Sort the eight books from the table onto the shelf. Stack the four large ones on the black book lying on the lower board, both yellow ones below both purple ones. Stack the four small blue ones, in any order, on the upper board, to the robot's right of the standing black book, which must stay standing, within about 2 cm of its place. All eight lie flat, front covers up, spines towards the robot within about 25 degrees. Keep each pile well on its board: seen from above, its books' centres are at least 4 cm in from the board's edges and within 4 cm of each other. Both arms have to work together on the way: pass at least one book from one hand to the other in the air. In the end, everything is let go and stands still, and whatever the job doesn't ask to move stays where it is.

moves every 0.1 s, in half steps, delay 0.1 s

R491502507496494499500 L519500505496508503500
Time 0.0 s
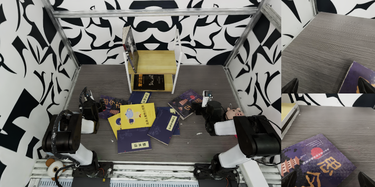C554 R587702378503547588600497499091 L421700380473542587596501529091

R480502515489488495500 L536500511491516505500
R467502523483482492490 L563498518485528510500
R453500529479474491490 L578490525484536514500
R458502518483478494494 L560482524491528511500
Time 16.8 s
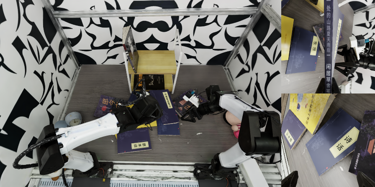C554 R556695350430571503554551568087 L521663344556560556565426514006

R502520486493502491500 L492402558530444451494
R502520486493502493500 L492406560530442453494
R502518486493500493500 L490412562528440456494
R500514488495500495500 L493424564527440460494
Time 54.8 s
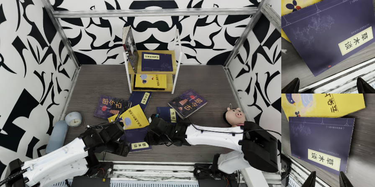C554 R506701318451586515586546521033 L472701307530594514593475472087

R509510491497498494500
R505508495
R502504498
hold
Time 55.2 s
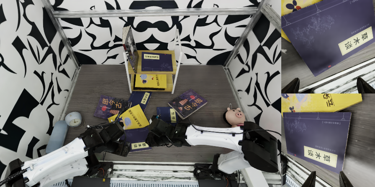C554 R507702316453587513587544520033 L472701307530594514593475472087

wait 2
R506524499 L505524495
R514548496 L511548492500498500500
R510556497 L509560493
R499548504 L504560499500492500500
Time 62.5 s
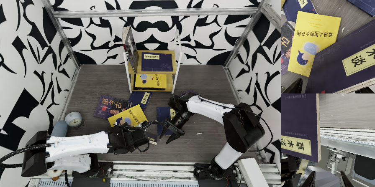C554 R527688312441555441580529447034 L485691323508583555557542429078

R562476479496500499500 L511496505504532530487
R546482484494500499500 L505496503503526524493
R534486483494500499500 L504498501504528526487
R524488485494498499500 L506498501502532528487
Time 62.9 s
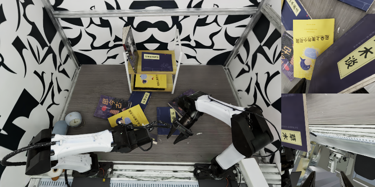C554 R534686312439555443579530446034 L487691323507584554543546423060

R518490485494498497500 L508500499502538532480
R514490488494498497500 L508502497502540532487
R513490490494500497500 L505504493502540532480
R511490490494500499500 L503504494503542534487
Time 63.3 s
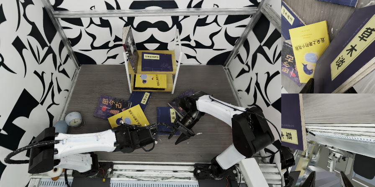C554 R535686311440555442579530447034 L489692322507585553522550416035

R509490491494500499500 L503502494503542534493
R509490491494500499500 L501502492503542534500
R507492493 L499504490503542534487
R505494495 L496506488501544534487
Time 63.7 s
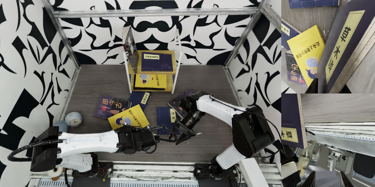C554 R535685310441554441580529447034 L491693320507586551497552414023

R502496498 L491504493502532528493
L490502497502516518483
L488500502502504512483
L484504500499498510491
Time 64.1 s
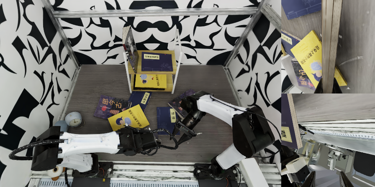C554 R536685310441554440580528446034 L493692320509584554484554418007

L477514491494498513494
L477514491494498513494
L477514491496498513494
L477514491496498513494
L479512493495498511494
L477512495495498511494
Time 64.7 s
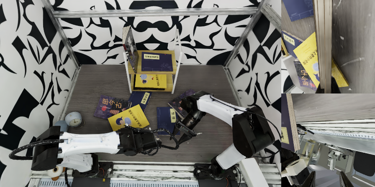C554 R536685310441554440580528446034 L493692320509584554483554418006

L479510495495498509494
L479510495495498509494
L481510495495498509494
L481510497497498508494
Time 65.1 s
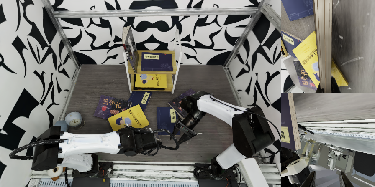C554 R536685310441554440580528446034 L493692320508584553483554417006

L483510496497498506494
L486510498497498506494
L486510498497498506494
R520498487502498500500 L475484495497498510494
R543494472502496500500 L467458493496498515494
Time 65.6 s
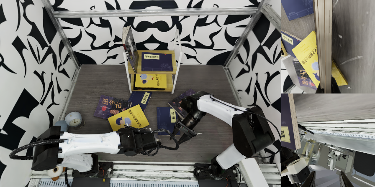C554 R536684310441554440580528446034 L492692319507585552482552417006

R559494460 L477430497497500510494
R570498450498494498500 L496408503502504502494
R554502454495494497500 L516412512507506493494
R531512478506492503500 L543426520513516476494
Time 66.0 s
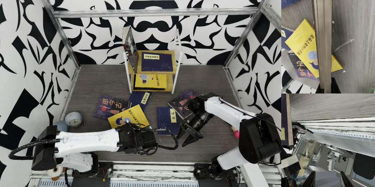C554 R545683307438555444578532446034 L487684316497589545478543413006

R510520497517490508500 L556442525513524466494
R503524508522488511500 L560446526515528460494
R500526512526488513500 L563446530518530457494
R498526514526488513500 L563446530521530459494
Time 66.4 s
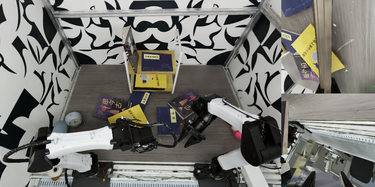C554 R544684308438557446578540452034 L488681316508590543475544414006

R498526514526488513500 L563446530521530461494
R497530523532488516505 L567432533526534456494
R496532529541486521505 L569420535531538449494
R493534533547484522500 L572408536537542444494
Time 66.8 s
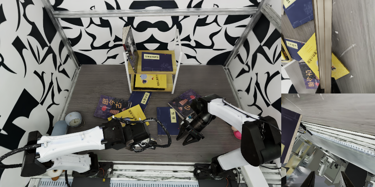C554 R543687312435560453576554465038 L490678317525587542467549419006

R491532538552482523500 L576398538540544440494
R489528538550482523500 L580394539542540440494
R491526536545484522500 L582392539542538442494
R491522536543486520500 L586388541544536441494
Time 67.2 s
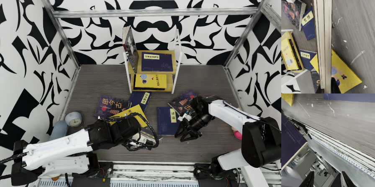C554 R542690317433562460572566482038 L494673319543579543464559427006

R491520534543486518500 L585384543544534439494
R489516534543486518500 L585380547544532437494
R489514534543486518500 L584372549546532435494
R491512523532490514500 L574380540543524444494
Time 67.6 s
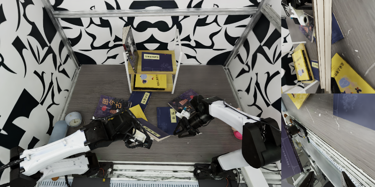C554 R541691322430564468568573500038 L500669323560569540465568435006

R493512523532490514500 L573374542545524443494
R491512525534488515500 L571370545546526441494
R491510534543486518505 L567364563549528435494
R492508527534488515505 L558376553547524443494
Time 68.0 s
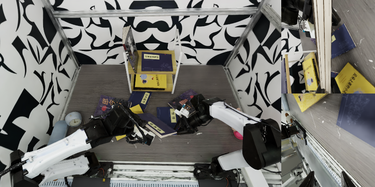C554 R540693325428565474564576514040 L505665327573558537470575442007

R488506530539486517500 L560370554550528441494
R487504534543484518500 L553366561556534438494
R485504540551482519500 L543366579562536435494
R486502542555482521500 L521372582568540436494
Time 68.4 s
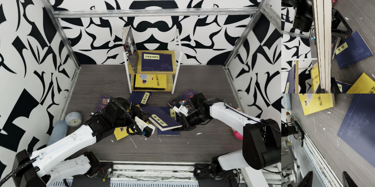C554 R539693330426565481558575532043 L509662337584544532478582447006

R486500544557482520500 L508374572576544439494
R486496546559480520500 L486380557583546444494
R486492546559480520500 L468390545590546449494
R486490542557482518500 L453406527589544459494
